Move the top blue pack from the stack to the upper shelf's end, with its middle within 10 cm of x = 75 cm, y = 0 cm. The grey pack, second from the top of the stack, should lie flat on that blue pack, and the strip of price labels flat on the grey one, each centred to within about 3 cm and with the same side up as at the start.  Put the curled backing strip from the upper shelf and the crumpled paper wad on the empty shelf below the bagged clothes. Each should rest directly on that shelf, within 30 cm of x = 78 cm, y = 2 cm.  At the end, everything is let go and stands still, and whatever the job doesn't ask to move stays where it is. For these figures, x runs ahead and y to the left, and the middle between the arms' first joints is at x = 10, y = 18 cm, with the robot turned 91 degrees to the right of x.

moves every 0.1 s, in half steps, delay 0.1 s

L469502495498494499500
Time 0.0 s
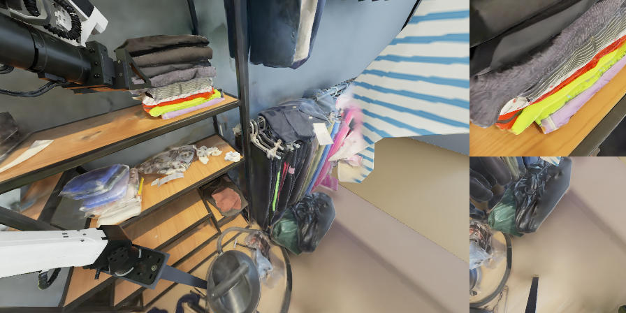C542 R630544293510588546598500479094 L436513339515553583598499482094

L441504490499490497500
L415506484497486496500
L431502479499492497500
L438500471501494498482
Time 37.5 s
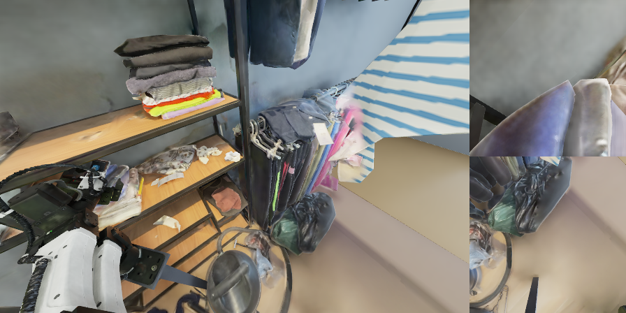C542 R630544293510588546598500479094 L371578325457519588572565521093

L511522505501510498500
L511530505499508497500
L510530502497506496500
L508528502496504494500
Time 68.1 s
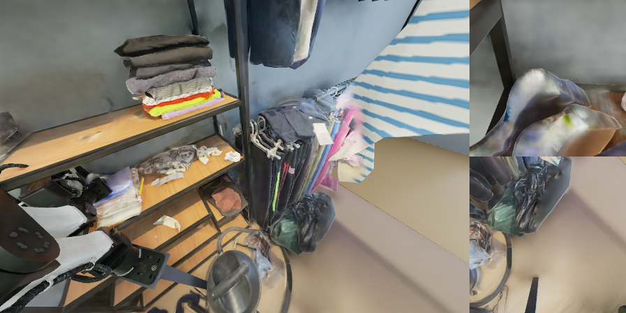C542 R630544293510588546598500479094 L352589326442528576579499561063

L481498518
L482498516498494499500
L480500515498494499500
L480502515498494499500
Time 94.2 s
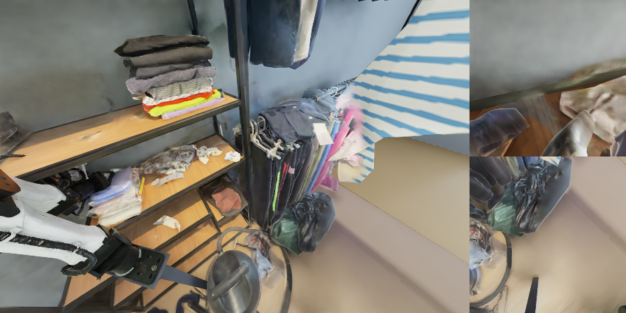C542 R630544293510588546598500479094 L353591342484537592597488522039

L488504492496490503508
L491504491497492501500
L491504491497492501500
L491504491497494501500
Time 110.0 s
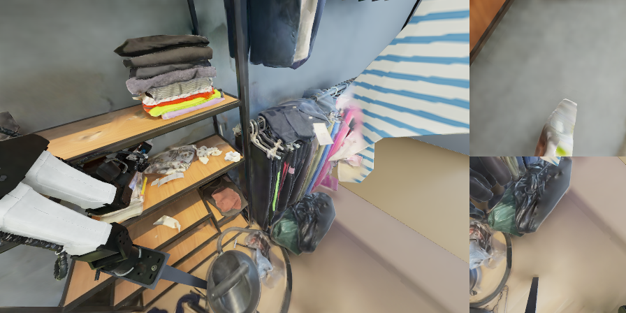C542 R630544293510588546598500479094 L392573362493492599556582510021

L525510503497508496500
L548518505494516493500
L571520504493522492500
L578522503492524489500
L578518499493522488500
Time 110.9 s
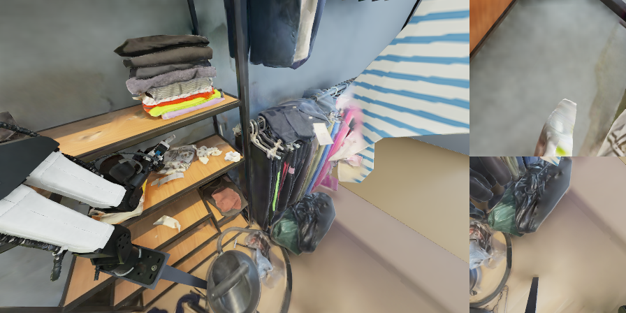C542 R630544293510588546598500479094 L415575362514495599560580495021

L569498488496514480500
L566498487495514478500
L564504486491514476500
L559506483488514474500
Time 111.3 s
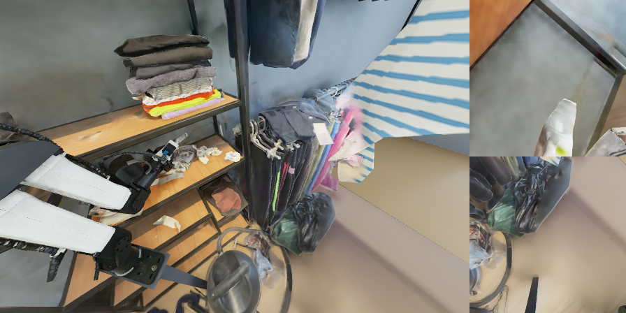C542 R630544293510588546598500479094 L428573360525493597565575489021

L557506482487514472500
L553512481481514469500
L550520482478514468500
L546528482472514465500
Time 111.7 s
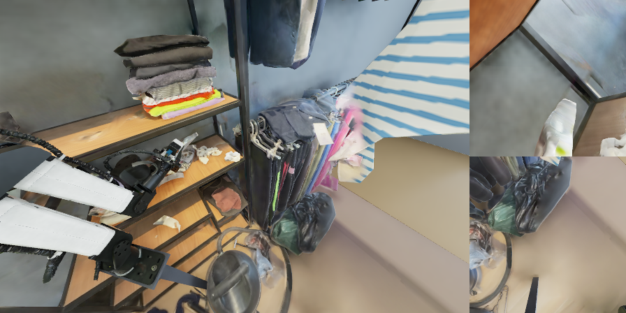C542 R630544293510588546598500479094 L439572356533492594572567480020

L543534483469514463500
L539540483465514462500
L536544484463514461500
L531546486460512462500
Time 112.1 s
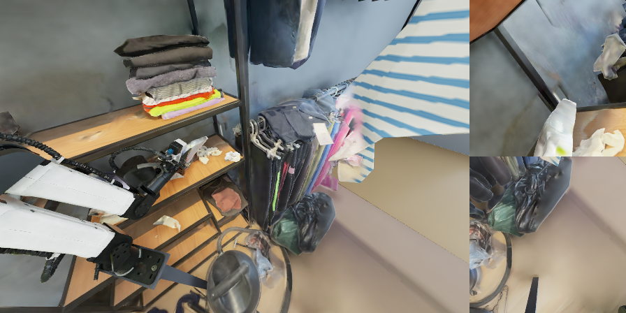C542 R630544293510588546598500479094 L446574353540496591579551467020

L527550489459510461500
L521556492455508464500
L518558495452506466500
L510560502447502471500
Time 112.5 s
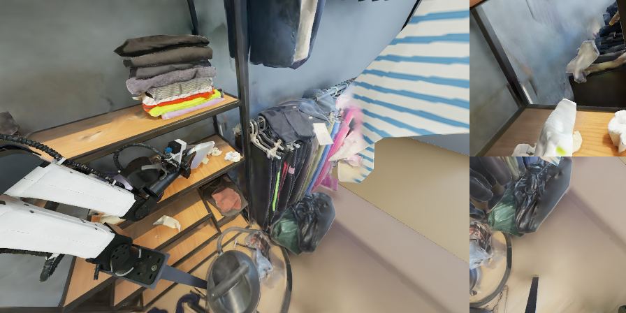C542 R630544293510588546598500479094 L450577351544500590584533458020

L507556510446500475500
L502540519452496480500
L503530528458496485500
L501526527463496489500
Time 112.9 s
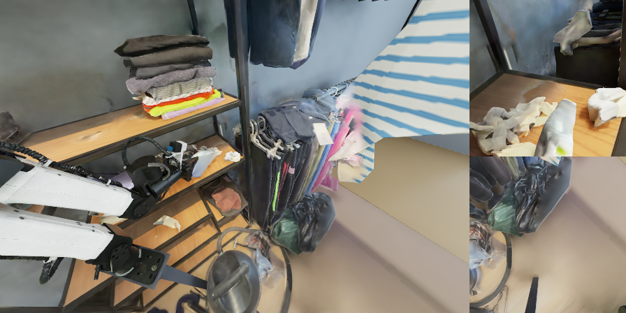C542 R630544293510588546598500479094 L450585352544517588588512454020

L498524523470496493500
L500520518474498494500
L502514519476498495500
L502508523478498496500
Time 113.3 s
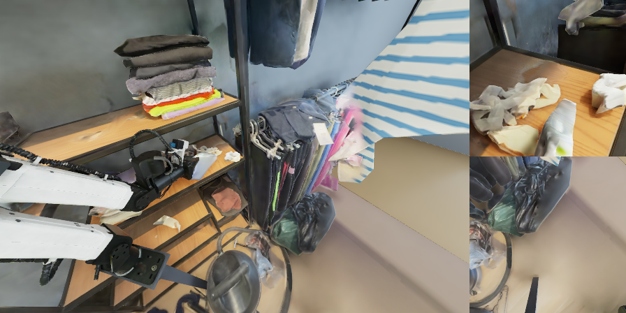C542 R630544293510588546598500479094 L449589354541528587590505456020

L502506523480498495500
L500506518485500495500
L503504512487502494500
L505502509489502495500
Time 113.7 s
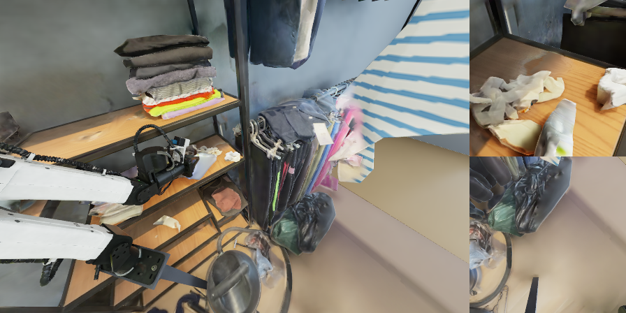C542 R630544293510588546598500479094 L448590356539533586591503458020

L507502508491502496500
L506500507493502497500
L506500507493502497500
L506500507495502496500
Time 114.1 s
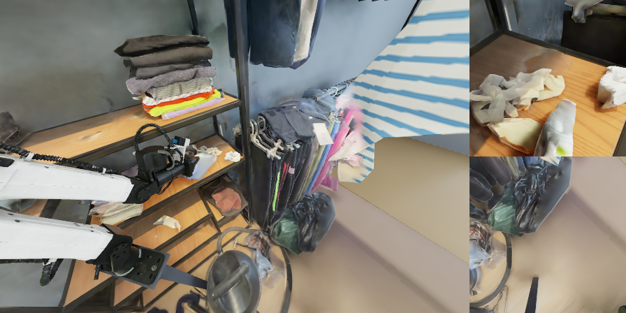C542 R630544293510588546598500479094 L448590357539535585591502458020

L505500504
hold
hold
hold
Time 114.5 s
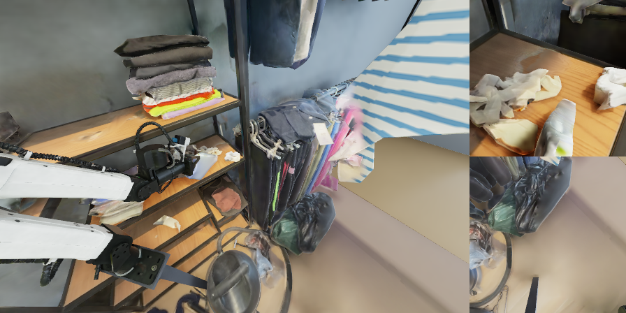C542 R630544293510588546598500479094 L449590357540535584590499457020

hold
hold
hold
hold
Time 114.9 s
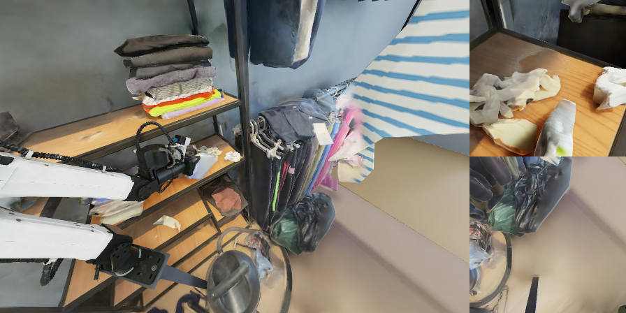C542 R630544293510588546598500479094 L449591357541536584590499457020

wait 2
L500500500499500502500
L500502500
L498504499496500503500
L498508499
L498510499494500504500
L498512499494500504500
L499514497494500504500
L499516497494500504500
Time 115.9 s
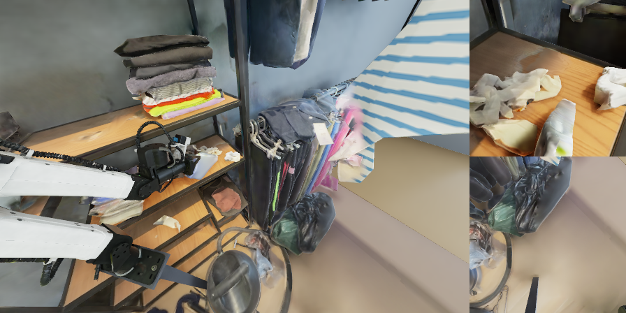C542 R630544293510588546598500479094 L449591358540536584590499457020

L497518496494500504500
L498520495494500504500
L498518495494500504500
L498518495494500504500
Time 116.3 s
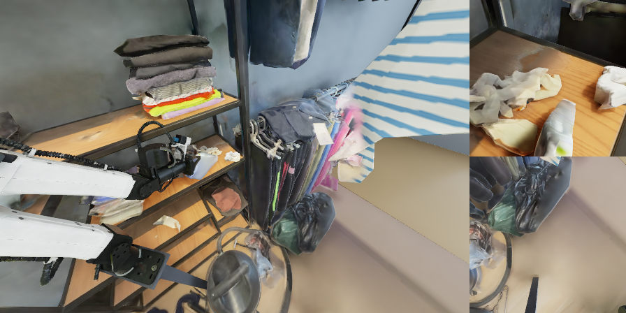C542 R630544293510588546598500479094 L449591358540537584590499457020

L498518495494500504500
L498518495494500504500
L498518495494500504500
L496518494494500504500
L496518494494500504500
L497518492494500504500
L497516492494500504500
L496518494494500504500
L496516494494500504500
L496516494495500502500
L500500500500500500500
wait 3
L500500500500500500514
hold
L500498500500500500496
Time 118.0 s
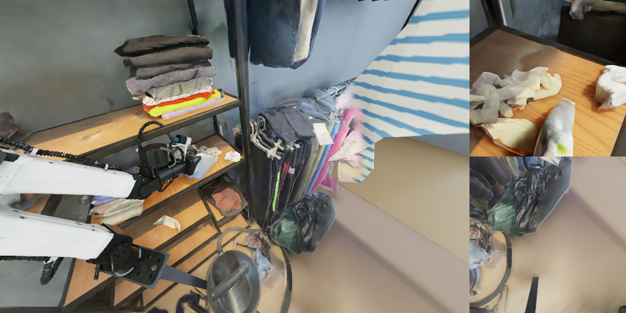C542 R630544293510588546598500479094 L449592358540538583590499457029

L501488503505500498490
L502480505508500497500
L502480505508500497500
L502482505508500497500
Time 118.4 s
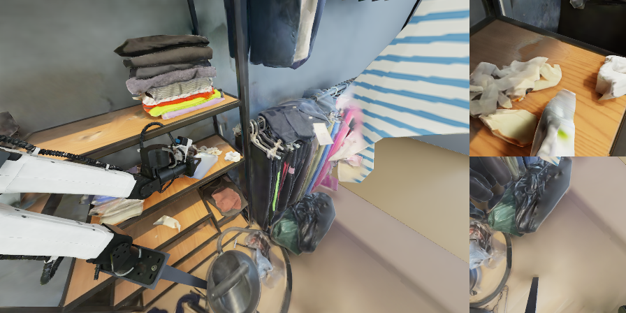C542 R630544293510588546598500479094 L449594357540540582590499457024

L502482505508500497500
L502482505508500497507
L502482505508500497507
L501484503506500496505
L501490503
L500494500
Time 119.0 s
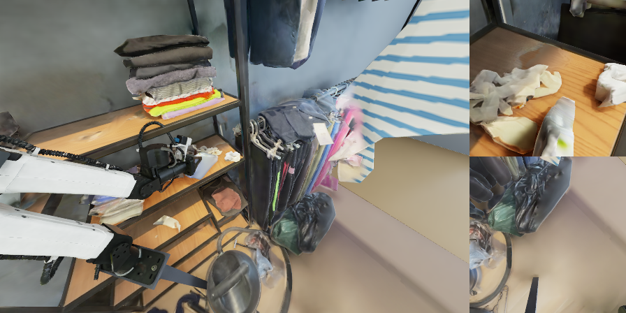C542 R630544293510588546598500479094 L449592358540538584590499457031

hold
L498498499500500500510
L499500497500500500510
L499502497499500502506
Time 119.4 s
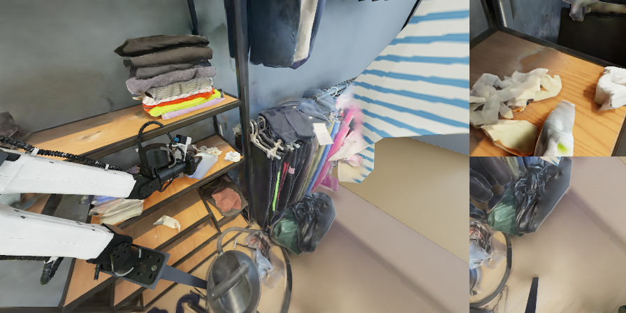C542 R630544293510588546598500479094 L449591358540537584590499457038

L501504498
L499504497
L499506497
L501506498497500501510
L501506498497500501510
L501506498497500501505
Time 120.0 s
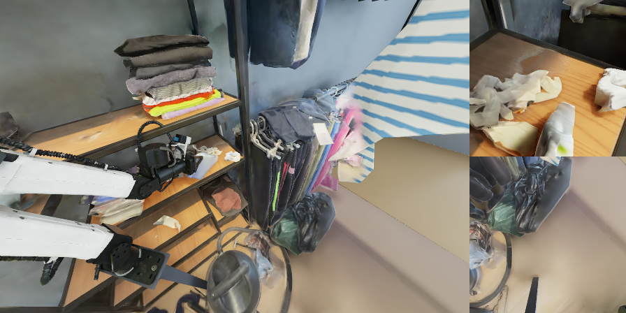C542 R630544293510588546598500479094 L449591358540536584590499457048

L501506498
L501506498
L501506498
L501506498
L501506498
L501504498
hold
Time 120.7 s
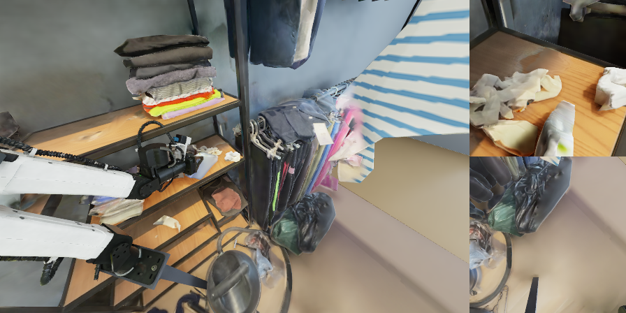C542 R630544293510588546598500479094 L449591358540537584590499457051

hold
hold
hold
hold
L484498486503490499521
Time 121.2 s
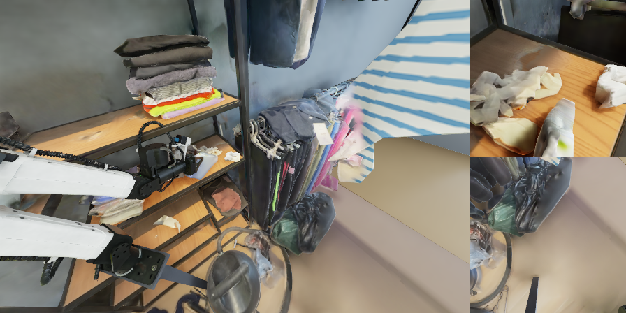C542 R630544293510588546598500479094 L449591358540537584590499457051

L469496472504480497521
L455494459504470495522
L448494456504464495512
L442496460504460495507
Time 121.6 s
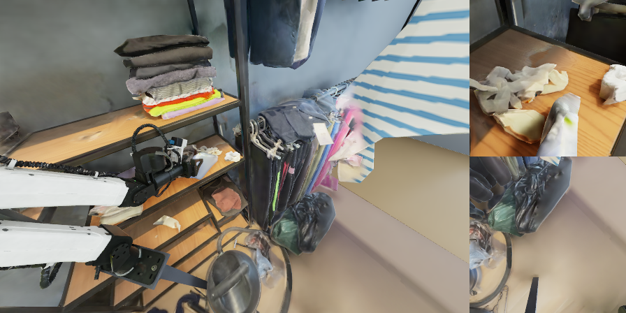C542 R630544293510588546598500479094 L446590354535534587593499463080

L435502463501458498500
L430508465498456499500
L429510467498456499500
L426514470497456501500
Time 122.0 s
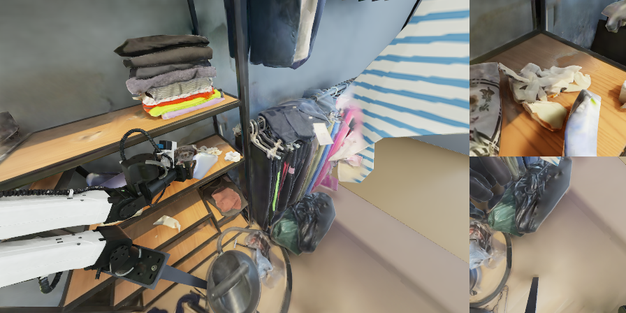C542 R630544293510588546598500479094 L439586348521530593598497479083

L425518472496456503500
L422518479496454503500
L419520484496454503500
L417522492497454505500
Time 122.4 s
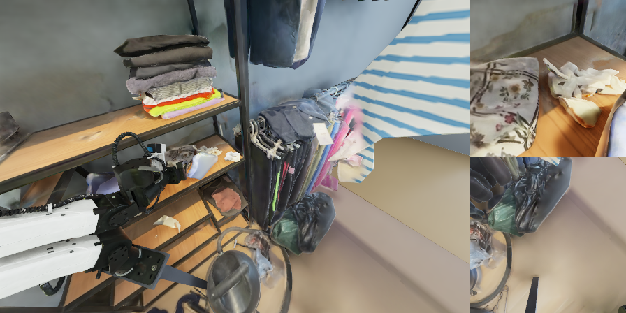C542 R630544293510588546598500479094 L430585344504528596600497497083

L415520498499454506500
L411516502501454507500
L408512508502454505500
L408502512506456505500
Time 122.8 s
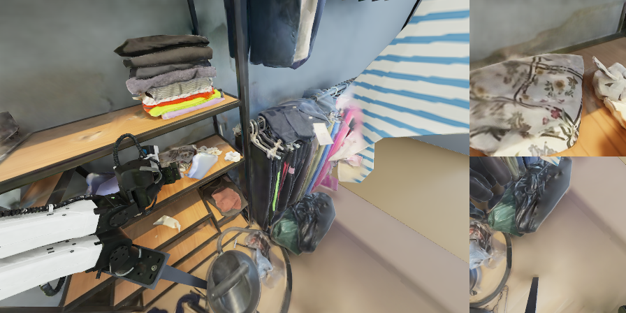C542 R630544293510588546598500479094 L420587345485529595599500516083

L412492514512458503500
L414480515515462505500
L414474513519464507500
L414470513518466508500
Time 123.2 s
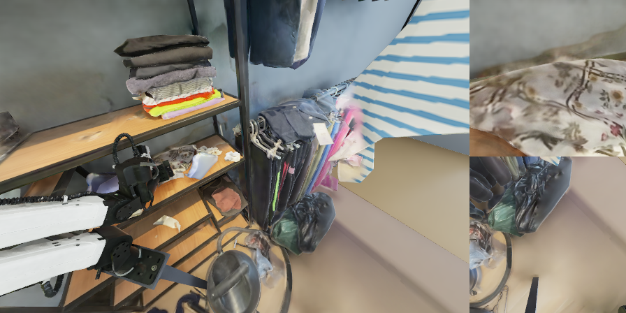C542 R630544293510588546598500479094 L407588347466527590594502535083

L415470511519466511500
L414472509518468513500
L415468507519470511500
L416466505519472511500
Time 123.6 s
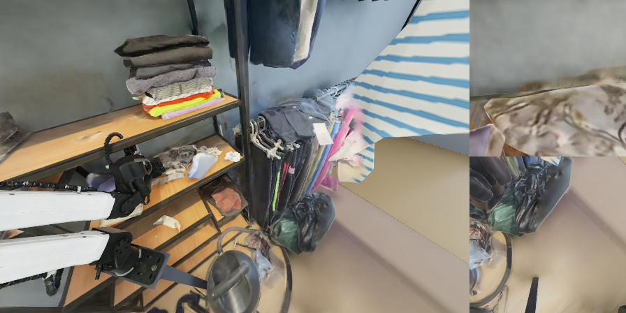C542 R630544293510588546598500479094 L394586349450521584586504550083

L419466504520474509500
L421472503520478509500
L423470504521482507500
L437468502519488507500
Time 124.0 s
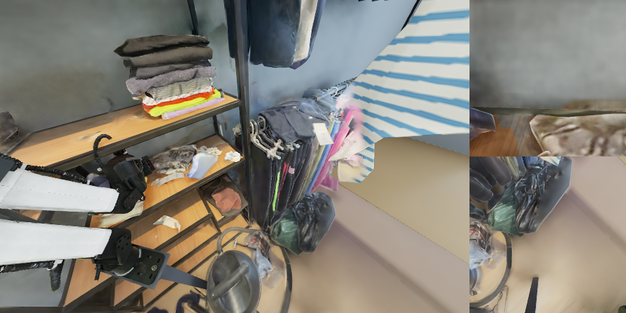C542 R630544293510588546598500479094 L379585348436515575576505564083

L452468504518494504500
L463470505516498503500
L464478505512500503500
L463482503510502502500
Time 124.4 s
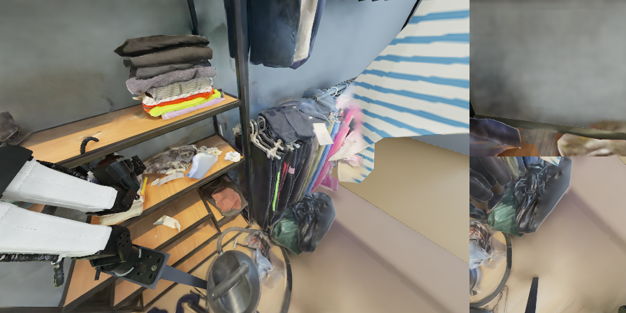C542 R630544293510588546598500479094 L370583347430511571572502570083

L462484502510502502500
L460484501509504500500
L460486501509504500500
L461486497507508499500
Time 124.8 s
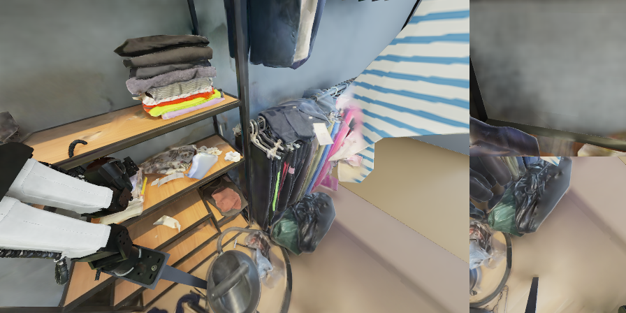C542 R630544293510588546598500479094 L363583344428510569569500572083

L460488497508510497500
L460490495507512494500
L460492495507514494500
L466496493506518492500
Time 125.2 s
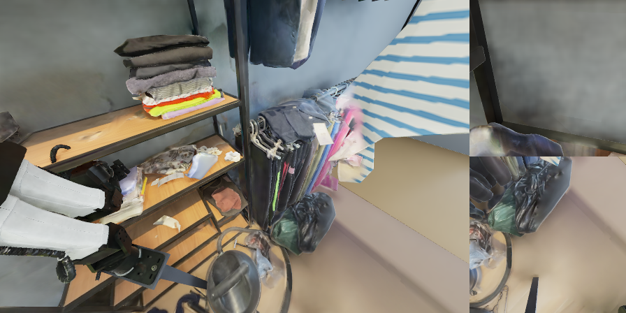C542 R630544293510588546598500479094 L354584341428511569569498572083

L469498495504520491500
L477498498502520490500
L490492507503518493500
L491490509504518495500
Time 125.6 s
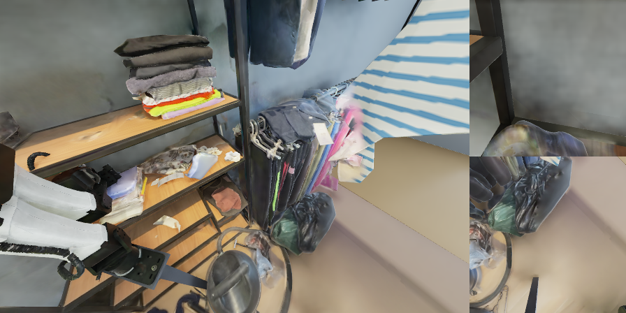C542 R630544293510588546598500479094 L348585337431515571571496570083

L490490507504516495500
L485490504504512495500
L487490505504512497500
L487490505504512497500
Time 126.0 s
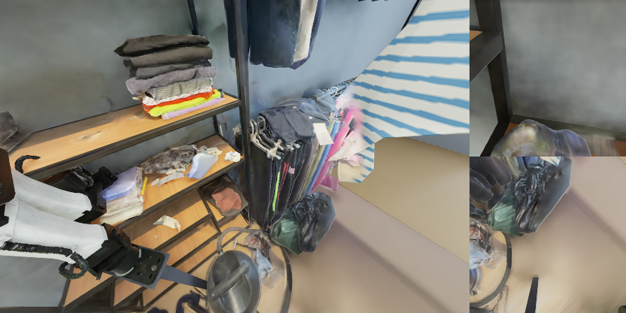C542 R630544293510588546598500479094 L346586336435517574574493566083

L486490502504510497500
L486492502502510496500
L490492507503508499500
L494490508503506499500
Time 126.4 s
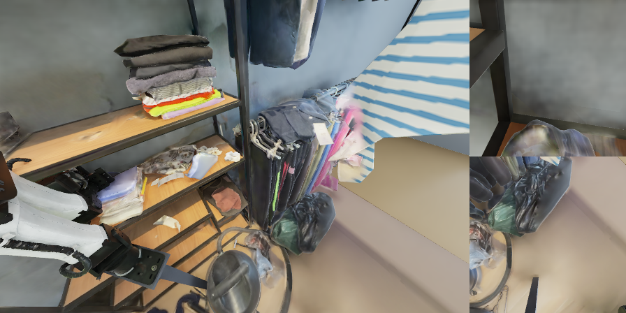C542 R630544293510588546598500479094 L344586335438518576576491564083

L496488509502506501500
L494488508
L492486507
L493484506
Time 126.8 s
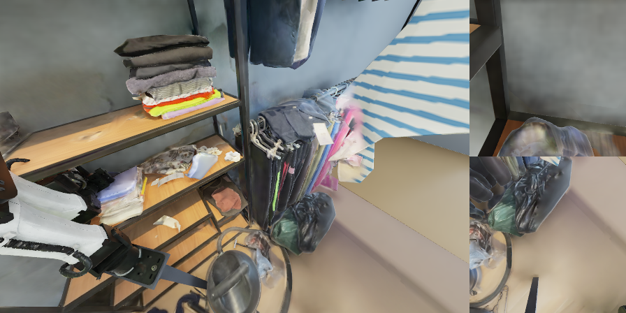C542 R630544293510588546598500479094 L345587335439519577577490563083

L493486506
L496492503
hold
hold
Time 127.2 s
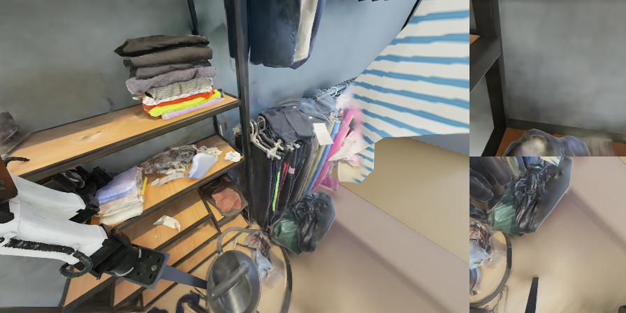C542 R630544293510588546598500479094 L344585336440518578578490562083

hold
L495502502498500499505
L489506504496500498505
L484510506495500497500
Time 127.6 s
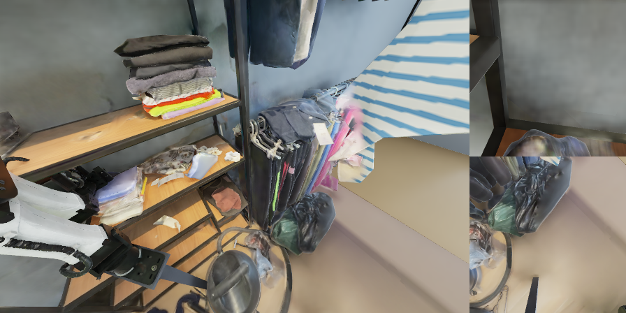C542 R630544293510588546598500479094 L343585336440518578578490562087

L484518506493500497500
L484526506489500495500
L485530504487500494500
L487530505488504492500
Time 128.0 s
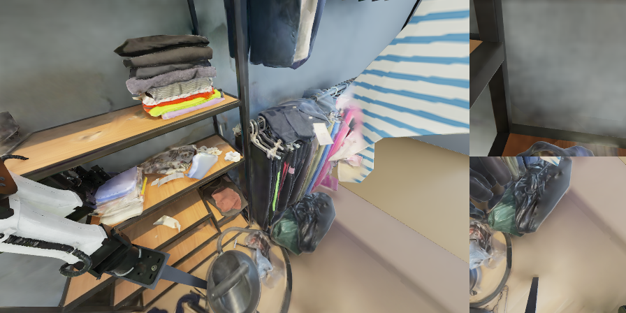C542 R630544293510588546598500479094 L341585337440519578578491562088

L487532505489504490500
L485536504489504490500
L484536501487504490500
L484532497489500490500
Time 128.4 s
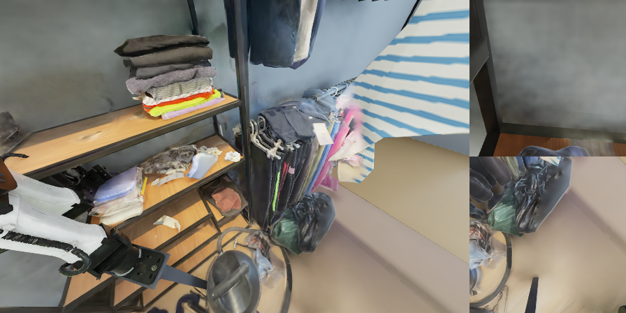C542 R630544293510588546598500479094 L341587340446523581581491557088

L485532493489496490500
L484536492490494489500
L482538492488492488500
L481542493486492487500
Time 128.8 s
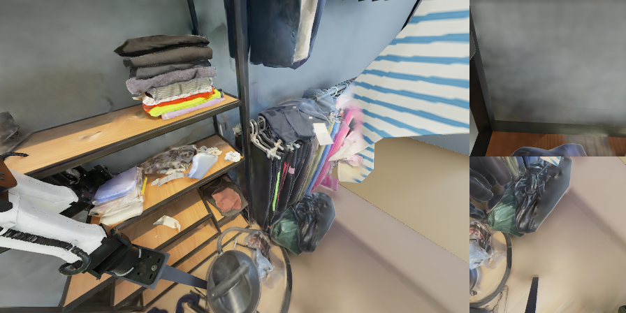C542 R630544293510588546598500479094 L341588341450526582583490554088

L483538490488490488500
L482534487489490490500
L483534485491488491500
L483532483491488491500
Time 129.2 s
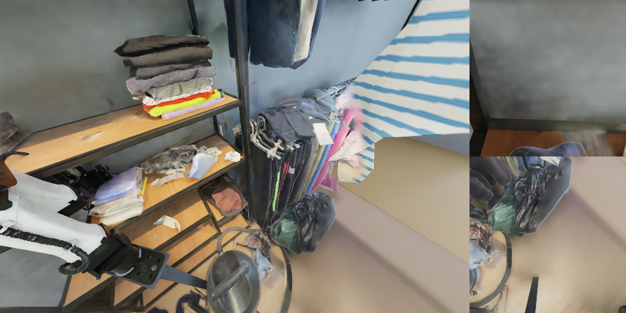C542 R630544293510588546598500479094 L341589342451528583584490553088

L483532483493488492500
L483530483493488492500
L483530483493488492500
L483528483493486492500
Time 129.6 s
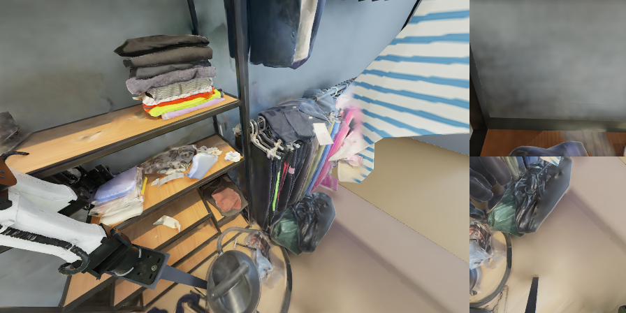C542 R630544293510588546598500479094 L341589342452529583585490553088

L483528483493486490500
L483528483493486490500
L491516491496484498496
L498502499498482504500
L495504496497476505500
L493506492497472505500
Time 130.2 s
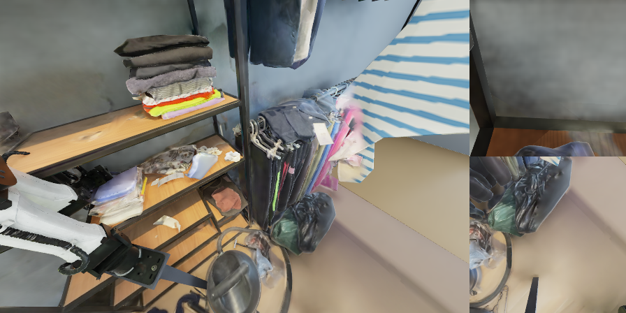C542 R630544293510588546598500479094 L339590342448529580582492556084

L494508489497474501500
L495512487498478499500
L499514488498484499500
L502518490497488496500
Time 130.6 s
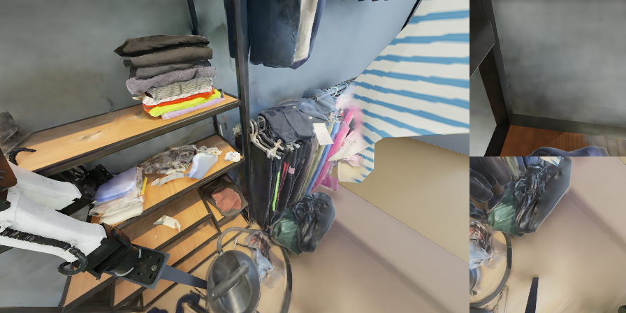C542 R630544293510588546598500479094 L338590341440530574577494564084

L506516492499492497500
L506516492499492497500
L508516493499494497500
L508516493499494497500
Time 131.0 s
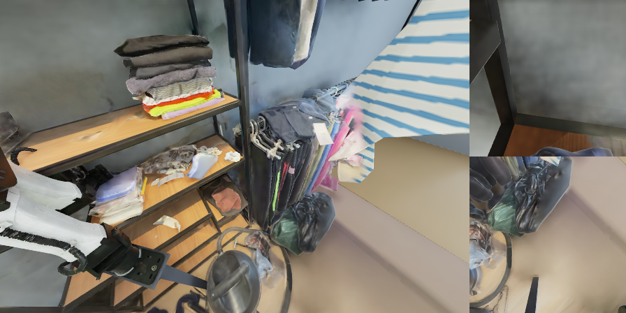C542 R630544293510588546598500479094 L337590341438530572575495566084

L508516493500494496500
L507516494500496496500
L507516494
L507512494
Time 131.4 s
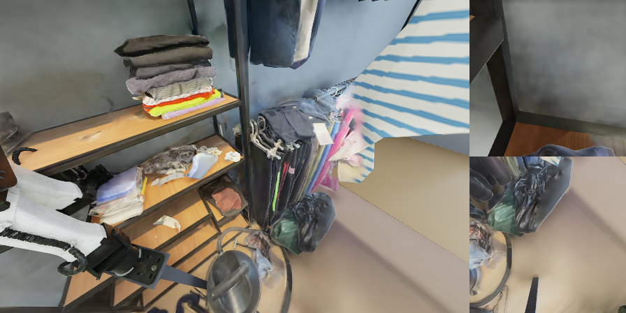C542 R630544293510588546598500479094 L337591341437531571574495568084

L506508496
L505508498
L504506500
L504506500
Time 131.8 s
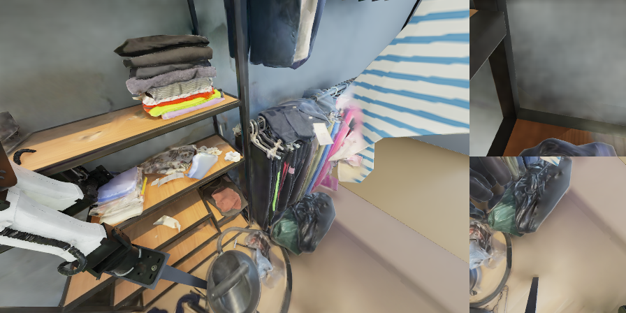C542 R630544293510588546598500479094 L337591340436531571573494568084

L504506502
L504506502
L504504502
L504504502
L504504502
L504504502
L504504502
L504504502
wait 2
L500504500498502499495
L500504500498502499495
L501504498498502499494
L501504498496502498494
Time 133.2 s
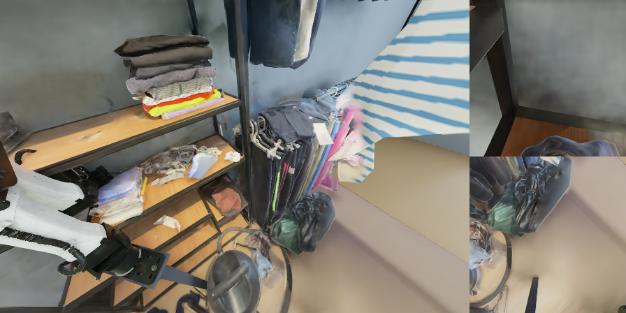C542 R630544293510588546598500479094 L338592340437531571573494568079

L501504498496502498494
L501504498498502499494
L501504498498502499494
L502502501498504499494
